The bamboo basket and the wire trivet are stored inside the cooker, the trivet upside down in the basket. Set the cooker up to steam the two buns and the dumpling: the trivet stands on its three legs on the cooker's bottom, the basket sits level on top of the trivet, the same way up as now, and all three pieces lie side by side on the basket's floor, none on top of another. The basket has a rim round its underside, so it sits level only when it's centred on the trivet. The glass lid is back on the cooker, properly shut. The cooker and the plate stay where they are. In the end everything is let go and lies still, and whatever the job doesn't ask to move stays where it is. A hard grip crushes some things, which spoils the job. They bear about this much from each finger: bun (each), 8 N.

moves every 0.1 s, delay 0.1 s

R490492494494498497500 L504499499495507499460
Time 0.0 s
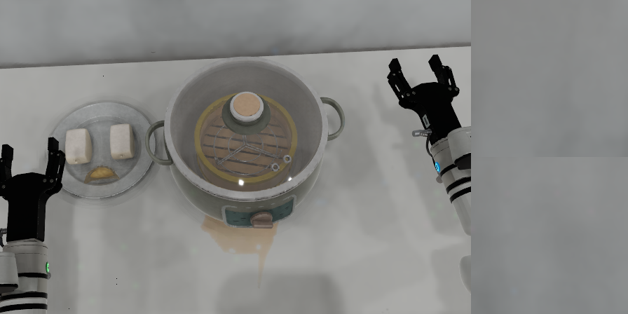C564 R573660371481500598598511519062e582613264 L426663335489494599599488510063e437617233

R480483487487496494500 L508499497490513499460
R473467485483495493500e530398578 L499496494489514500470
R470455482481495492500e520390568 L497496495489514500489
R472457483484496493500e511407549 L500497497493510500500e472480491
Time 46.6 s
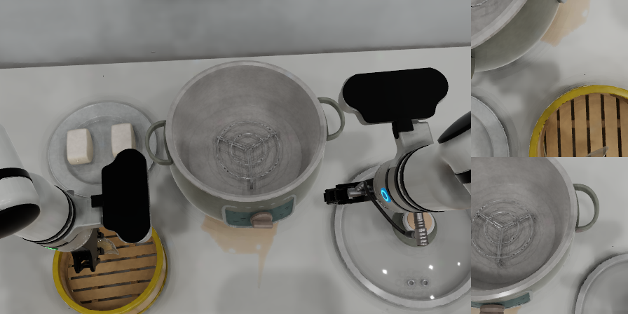C564 R545655311496595532600501509062e571528285 L453675299498599513511513401015e413571261

R534507486498511500500 L506506476497502499500
R533511487498510500500 L504512479497501500500e500504499
R529512486498507499500 L505513483e502505500
R526516488499505499500 L507516492
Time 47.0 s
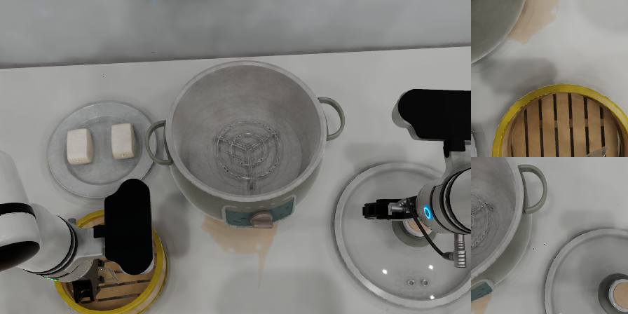C564 R557658305501596529600500495062e580531286 L453678290498600509510509401015e412572260

R524520489499504500500 L505521498
R518515491498503500500 L503516498
R513515493 L504514499
R511516495 L504515500
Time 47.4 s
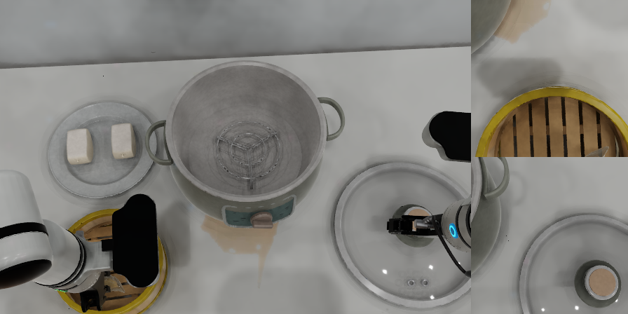C564 R565664302503596528600500490062e587537287 L454684289498600509509509401015e413576259

R511515494 L503513498
R508513495 L504510498
R507512497 L503508499
R507511497 L503507499
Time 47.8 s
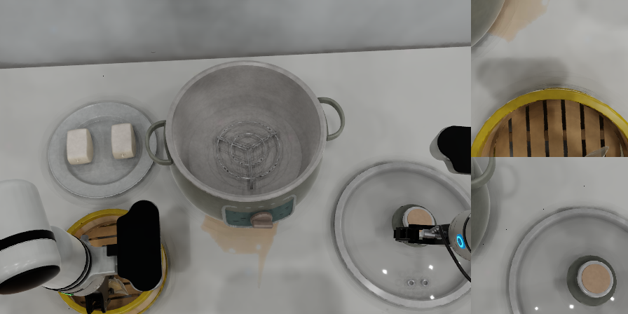C564 R569669301503596528600500490062e591543288 L454689289498600509509509401015e414579259

R505508497 L503506500
R504507498 L503504499
R504507498 L502501499e499506496
R504508498 L502500499e499506496
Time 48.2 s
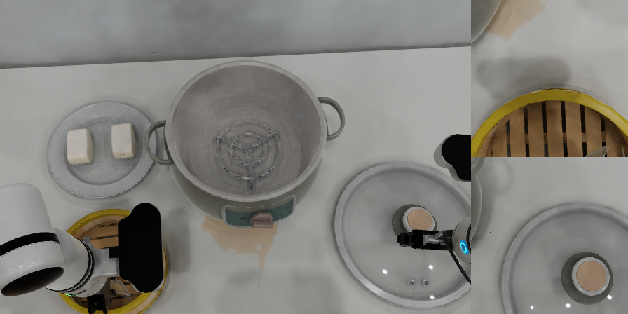C564 R571672300503596528600500490062e593546288 L454690289498600509509509401015e415581259

R504508497 L502501498
R503506498 L503501499
R501503499 L503500500
L503500500
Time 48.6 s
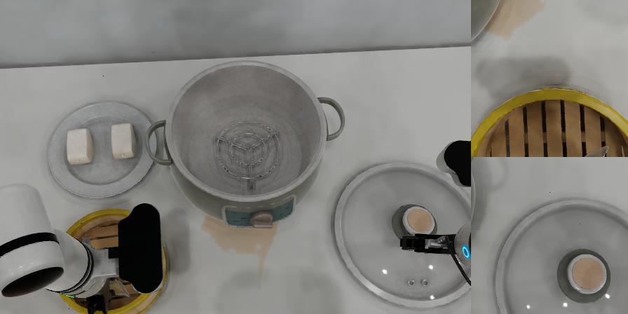C564 R572674300503596528600500490062e594548288 L454690289498600509509509401015e415582258

hold
hold
hold
hold
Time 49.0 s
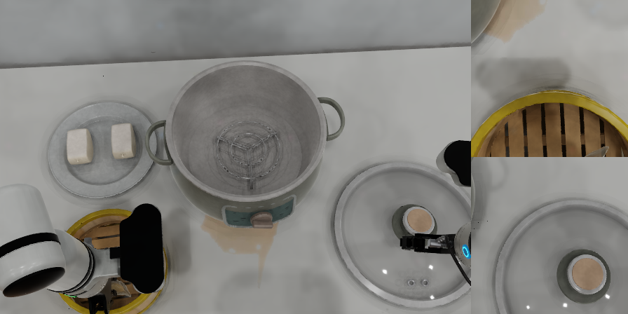C564 R572674300503596528600500490062e594548288 L455691289499600509509509401015e415582258

hold
L500500500500500500514
L500499500500500500513
L500483500500500500509
L499468500
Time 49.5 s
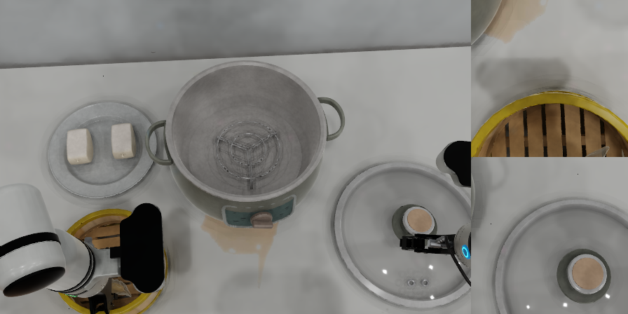C564 R572674300503596528600500490062e594548288 L455689289499600509509509401026e414581258

L495461507502495499500
L491462512503490498500
L488479516504485497500
L487495518504482496500
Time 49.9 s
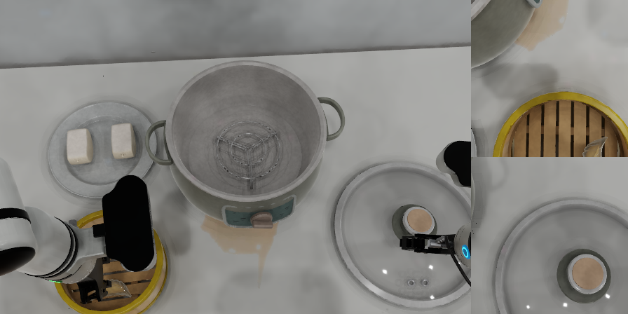C564 R572674300503596528600500490062e594548288 L455676292502599512519511402027e411573257

L488504518504482495500
L489504520505481495500
L489505518505481495500
L489505518505482495500
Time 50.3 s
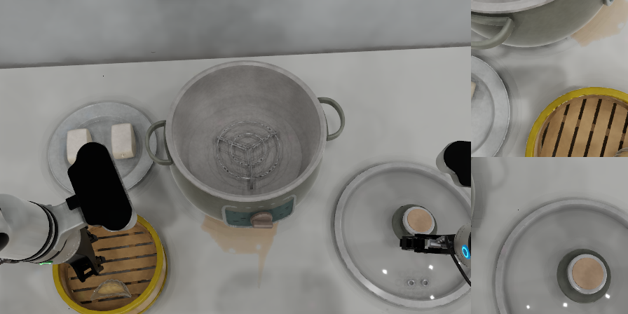C564 R572674300503596528600500490062e594548288 L451676300505598519545515412027e408575253

L490505518504482495500
L491505518504482495500
L492505518505482495500
L491505518505482495500
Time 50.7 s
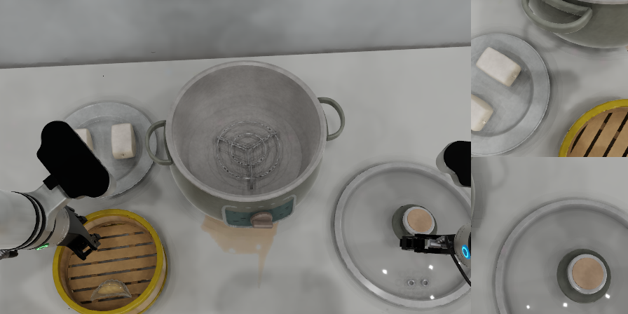C564 R572674300503596528600500490062e594548288 L447678307506596527568516428027e407578250

L491505518505482495500e501507496
L491505518505482495500e501508497
L491505518505483495500
L491505518504482495500
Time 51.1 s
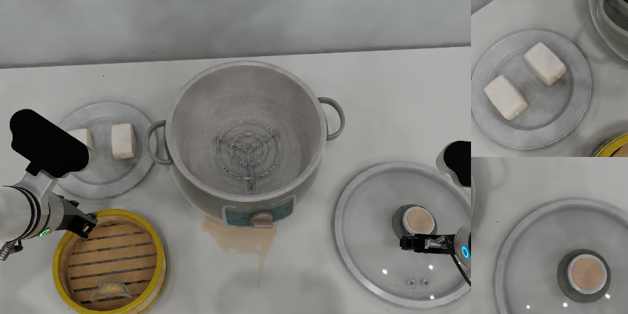C564 R572674300503596528600500490062e594548288 L443679315505593535585515450027e407582248

L492506517504482495500
L493505518505482495500
L492506517504482494500
L492506517504483495500
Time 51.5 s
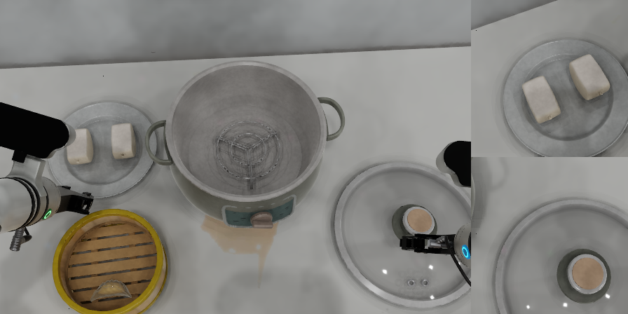C564 R572674300503596528600500490062e594548288 L440681323501591542596510476027e409587247

L495504510503490497500
L498503508502492498500
L495503510502490497500
L496503510503491497500
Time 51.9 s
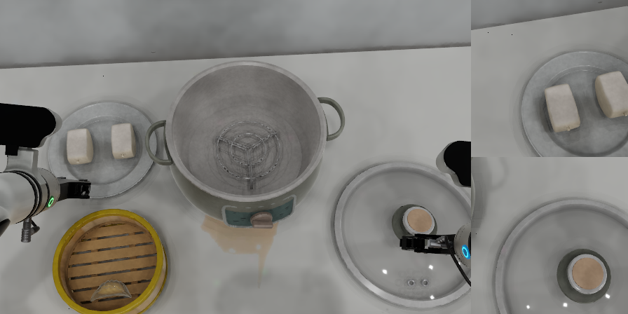C564 R572674300503596528600500490062e594548288 L437682328498589546600506493027e411591247

L498502507502493498500
L498502505501494499500
L497502506501494498500
L497501507502494498500
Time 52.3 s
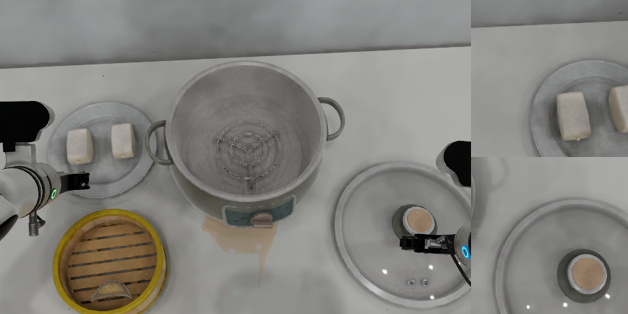C564 R572674300503596528600500490062e594548288 L436683330496588548600503503027e413594247

L497501507502493498500
L498502506501495499500
L498502503
hold
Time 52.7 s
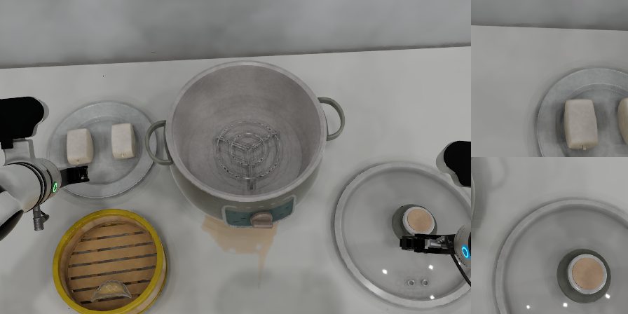C564 R572674300503596528600500490062e594548288 L435684333494587549599500511027e415596248

hold
hold
L498504513501499500526
L497508526501499500526
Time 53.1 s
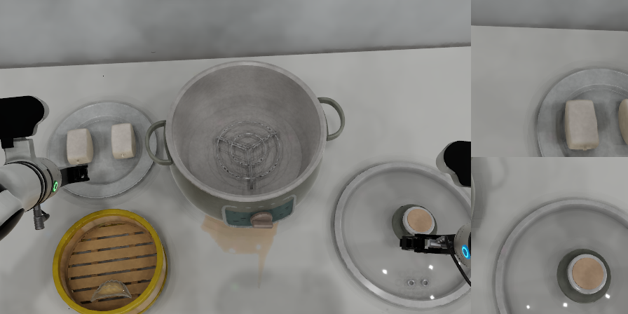C564 R572674300503596528600500490062e594548288 L435684333494587549599500512027e415596248

L500509530500500499516
L503508527
L503506519
L503507513
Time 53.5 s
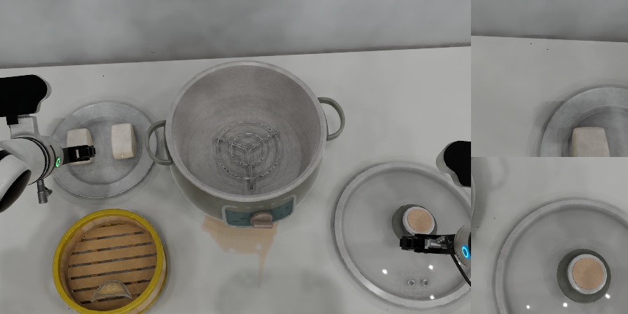C564 R572674300503596528600500490062e594548288 L433688344493587550599500513052e422595256

L502509510
L501508509
L502506507
L502505506
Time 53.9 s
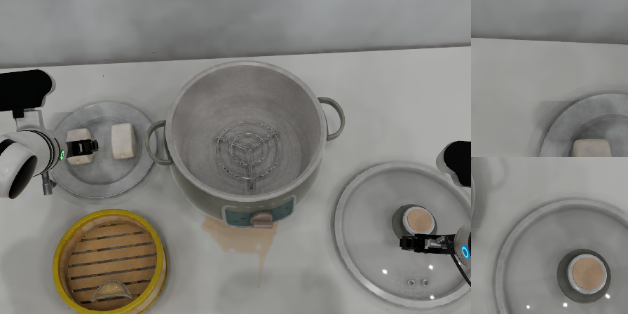C564 R572674300503596528600500490062e594548288 L432691348493587550599500513052e427596259

L502506504
L502506504
L502506504
L502505504
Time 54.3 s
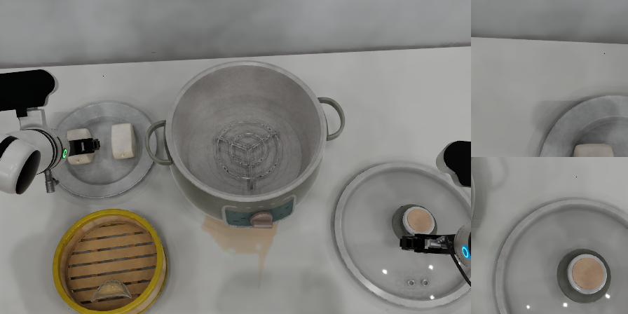C564 R572674300503596528600500490062e594548288 L432693350494587550599500512052e430596261

L502503503
L502501501
hold
hold
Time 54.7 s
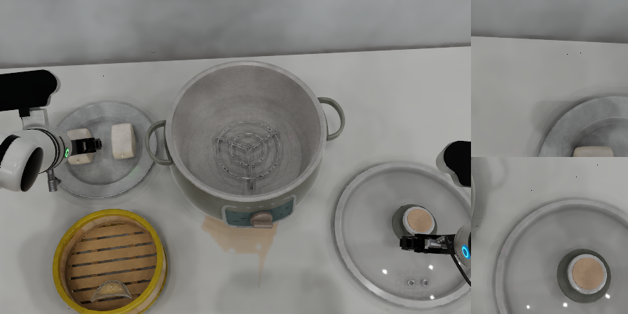C564 R572674300503596528600500490062e594548288 L433694350494587550599500513052e432597262

hold
hold
L500500500500500500480
L500499500500500500480
L500499500500500500487
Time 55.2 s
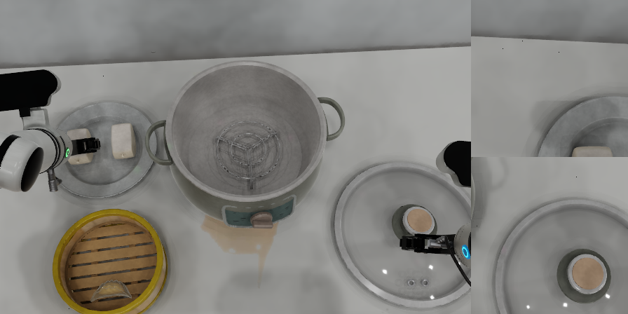C564 R572674300503596528600500490062e594548288 L433694350494587550599500513045e432597262

hold
hold
hold
L499488500
L499477500
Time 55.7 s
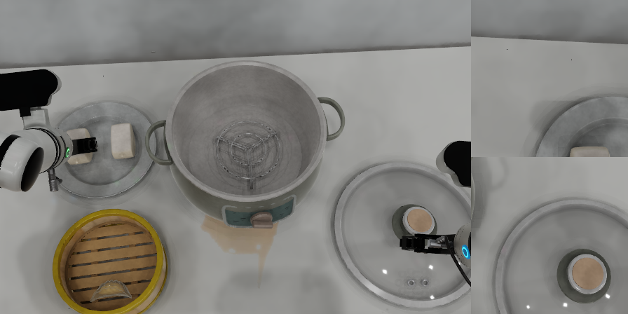C564 R572674300503596528600500490062e594548288 L433694350494587550599499513033e431596262

L499463497
L499457490
L498461486
L497468483
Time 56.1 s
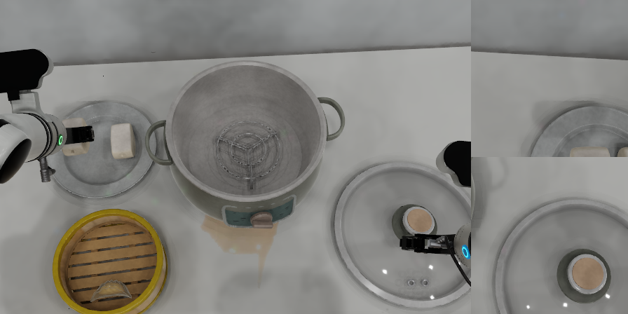C564 R572674300503596528600500490062e594548288 L435680348495587550599499512033e422591259

L498483490
L497494498
hold
hold
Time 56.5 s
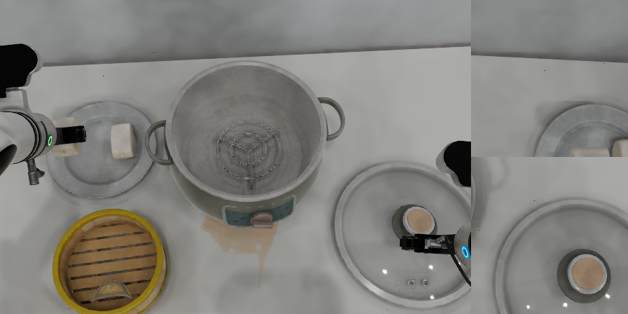C564 R572674300503596528600500490062e594548288 L435674344494587550599500512033e417589257

hold
L504499487
L508499473
L508501464500502501500
L507502463
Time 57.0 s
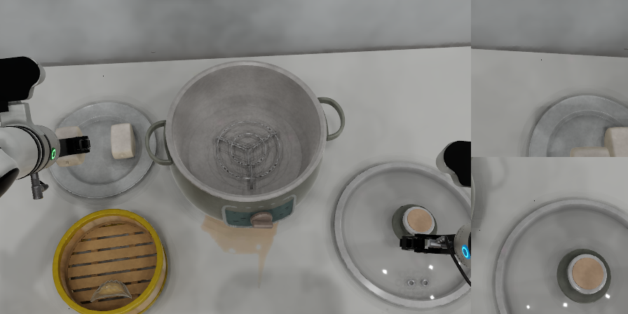C564 R572674300503596528600500490062e594548288 L437673340495586550599499513033e415589253

L507501464
L508501465
L508501464
L508501464499501500500
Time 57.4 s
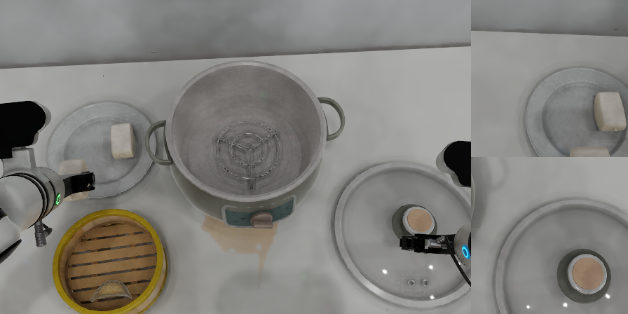C564 R572674300503596528600500490062e594548288 L441673324494586551599500511033e410592244

L508501465
L508501465500501500500
L507501471
L506507474
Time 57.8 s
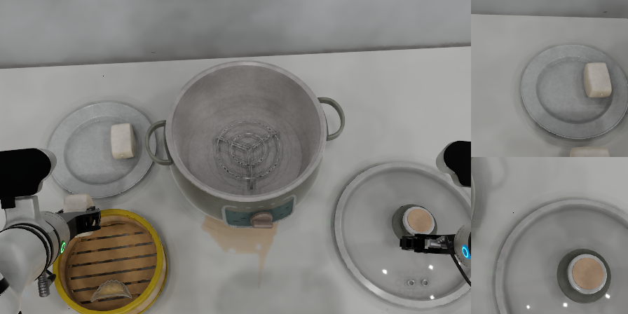C564 R572674300503596528600500490062e594548288 L445673310495586550600500510033e408595236

L506512475
L506511482
L504514493
L502518500
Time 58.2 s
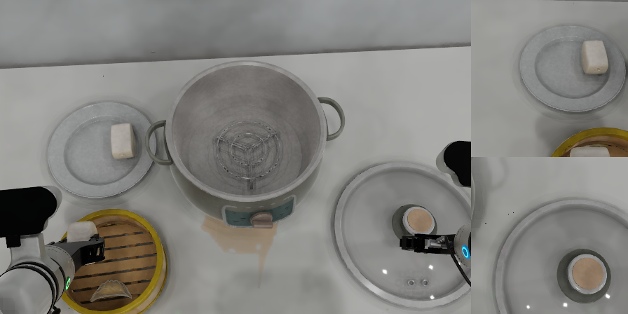C564 R572674300503596528600500490062e594548288 L446676302495586550600500510033e409598230

L502517498
L502514499
L502513500
L501512499
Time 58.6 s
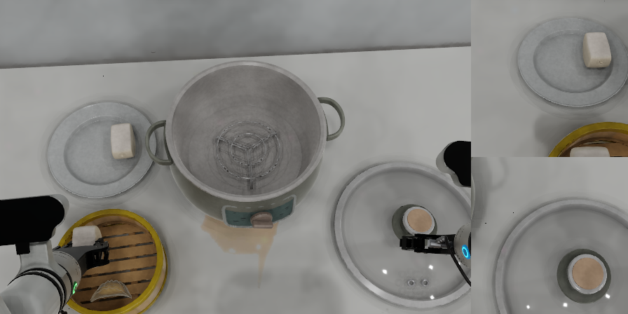C564 R572674300503596528600500490062e594548288 L446682302495586550600500510033e410601228

L502509500
L502508499
L502508499
L501509499
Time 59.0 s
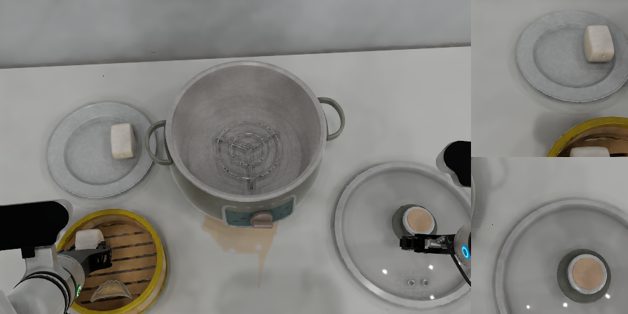C564 R572674300503596528600500490062e594548288 L447686302495586550600500510033e411602227

L501509500
L502506500
L502503500
L502501499
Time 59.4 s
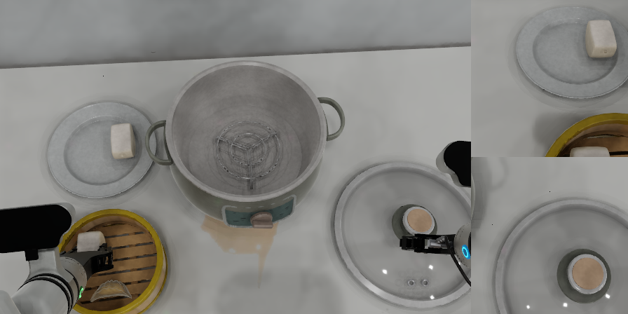C564 R572674300503596528600500490062e594548288 L447688302495586550599500510033e412603227

hold
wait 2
L501500500500501500512
L501500499500501500512
L500488500500501500508
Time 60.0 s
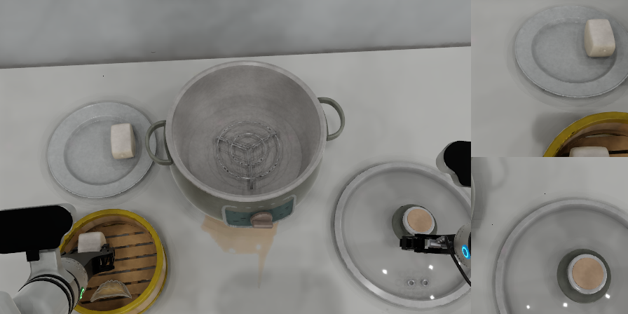C564 R572674300503596528600500490062e594548288 L447688302495586550600500510040e412603227

L499476500
L499469513
L500468523
L502483533501500501500
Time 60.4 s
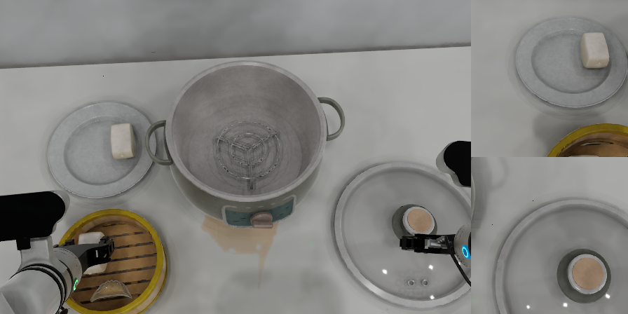C564 R572674300503596528600500490062e594548288 L447679304496587550600499510044e410600231

L503501536
L504508528
L506506529501499499500
L505507530
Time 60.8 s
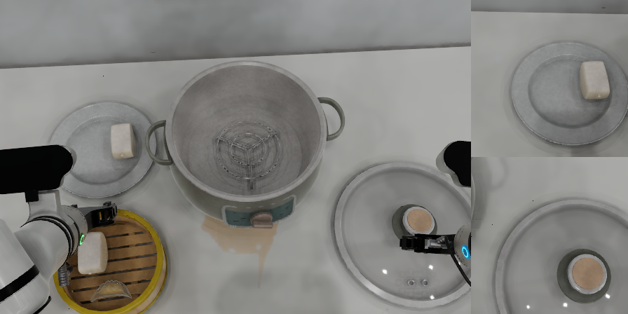C564 R572674300503596528600500490062e594548288 L447679317494586550599501510044e413598240

L505504520
L505503518
L503505519
L503503517
